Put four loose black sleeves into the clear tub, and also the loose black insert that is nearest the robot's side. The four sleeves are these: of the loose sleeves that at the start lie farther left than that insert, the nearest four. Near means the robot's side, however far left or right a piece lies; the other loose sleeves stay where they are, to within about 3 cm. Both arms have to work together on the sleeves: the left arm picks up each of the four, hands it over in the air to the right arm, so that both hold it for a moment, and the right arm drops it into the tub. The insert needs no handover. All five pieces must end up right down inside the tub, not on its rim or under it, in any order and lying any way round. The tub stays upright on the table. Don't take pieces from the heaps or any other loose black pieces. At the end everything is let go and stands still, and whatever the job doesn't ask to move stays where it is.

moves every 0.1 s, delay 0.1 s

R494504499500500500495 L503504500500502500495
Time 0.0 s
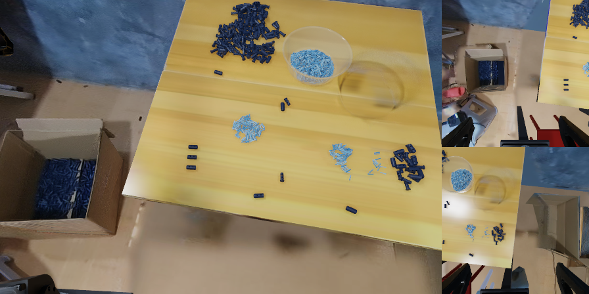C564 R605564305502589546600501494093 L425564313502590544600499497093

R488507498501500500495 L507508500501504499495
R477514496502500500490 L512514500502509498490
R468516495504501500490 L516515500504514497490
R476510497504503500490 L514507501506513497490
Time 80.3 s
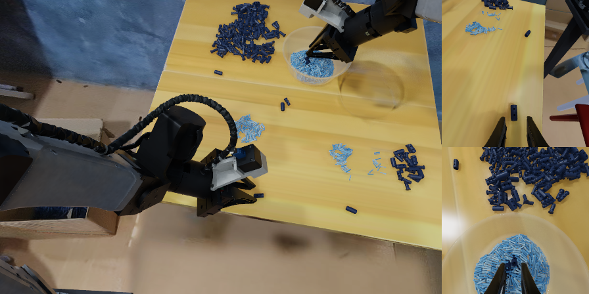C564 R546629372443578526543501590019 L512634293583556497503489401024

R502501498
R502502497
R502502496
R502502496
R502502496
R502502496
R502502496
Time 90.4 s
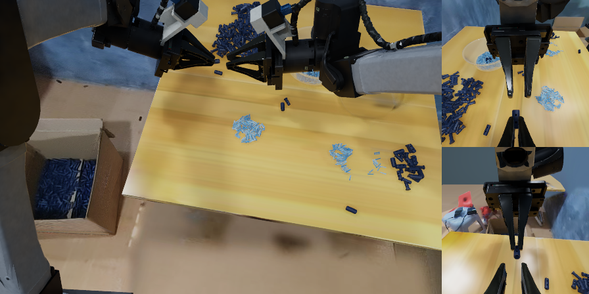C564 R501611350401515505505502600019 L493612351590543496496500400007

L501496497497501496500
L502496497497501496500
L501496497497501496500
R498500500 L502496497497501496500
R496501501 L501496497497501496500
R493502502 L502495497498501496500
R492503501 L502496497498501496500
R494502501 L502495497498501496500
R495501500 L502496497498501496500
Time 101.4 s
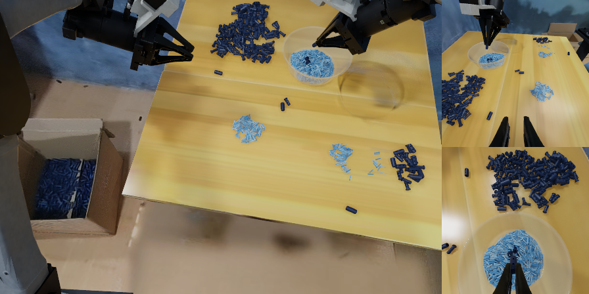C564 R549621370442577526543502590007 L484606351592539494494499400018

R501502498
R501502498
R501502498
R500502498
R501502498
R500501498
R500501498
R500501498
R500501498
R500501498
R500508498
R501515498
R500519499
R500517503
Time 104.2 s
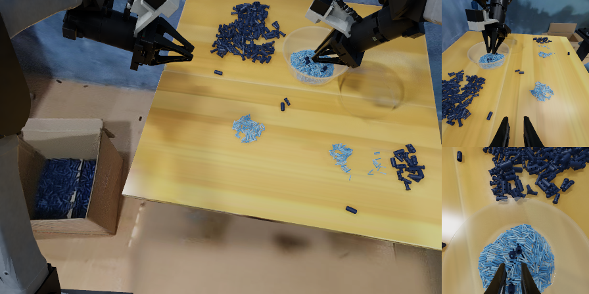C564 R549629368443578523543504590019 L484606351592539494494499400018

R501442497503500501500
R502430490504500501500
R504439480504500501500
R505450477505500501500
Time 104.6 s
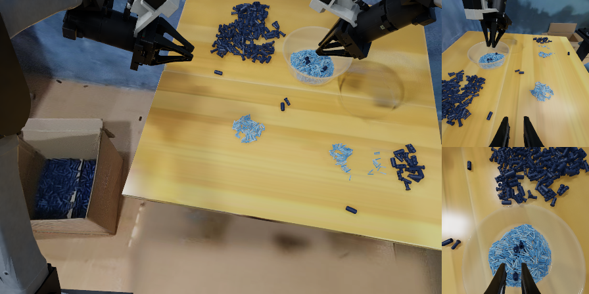C564 R550619366443579522543506590019 L484606351592539494494499400018

R505466477504500501500
R503480485503499501500
R502488490503499501500
R501489493505499501500
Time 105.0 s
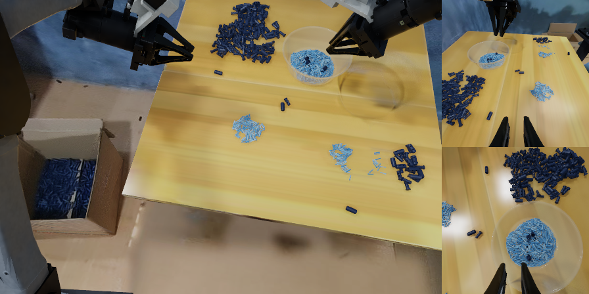C564 R551615359443579522543506590019 L484606351592539494494499400018

R501487493505500501500
R500481496507500501500
R500477500508500502500
R500479500508500502500
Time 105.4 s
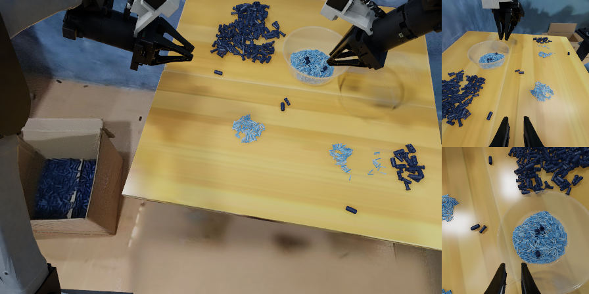C564 R552618356443580520543507590019 L484606351592539494494499400018

R501482499507500501500
R500483500507500501500
R500481502507500501500
R499479504507500501500
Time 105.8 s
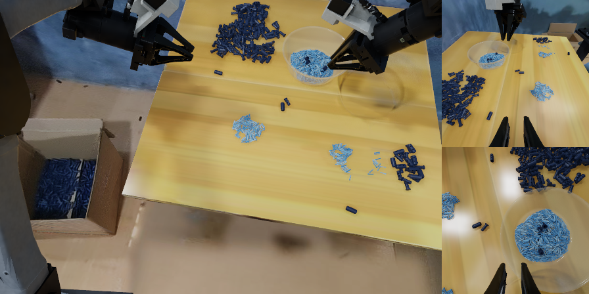C564 R552619354443580520543507590019 L484606351592539494494499400018

R499478504507500501500
R499478504507500501500
R499478503506500501500
R500478503506500501500
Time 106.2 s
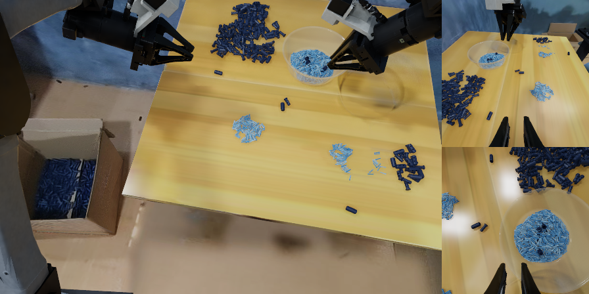C564 R552619355443579521543507590019 L484606351592539494494499400018

R500478503506500501500
R499478503506500501500
R499479503506500501500
R500478503506500501500
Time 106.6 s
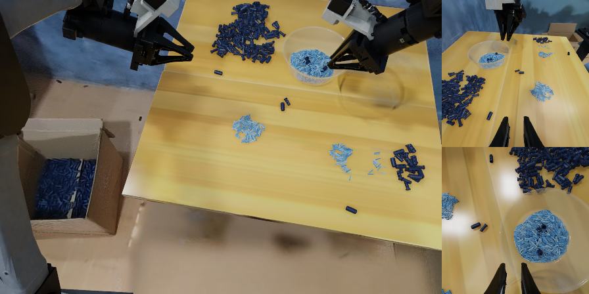C564 R552619355443579521543507590019 L484606351592539494494499400018

R500479503506500501500
R500479503506500501500
R499478503506500501500
R500500500500500500500
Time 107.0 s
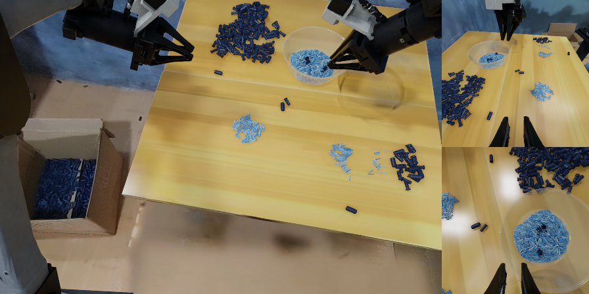C564 R552619355443579521543507590019 L484606351592539494494499400018

hold
hold
hold
hold
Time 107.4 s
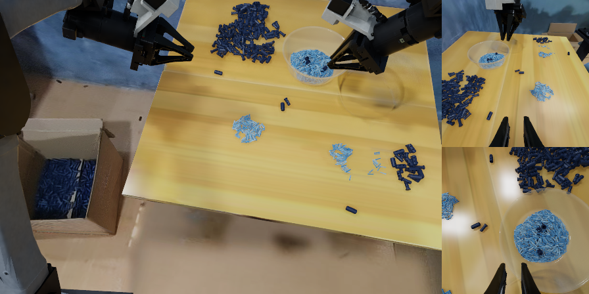C564 R552619355443580521543507590019 L484606351592539494494499400018

done
